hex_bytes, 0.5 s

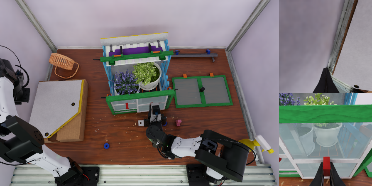R 56 769 286, -11 19 97, 99 0 12, 12. L -560 705 283, -43 90 -7, 89 43 14, 0. Camera 875, -1 91 42, 100 1 0

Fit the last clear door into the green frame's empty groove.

8657FF8157F48C181CFFF800800800800800800FFF
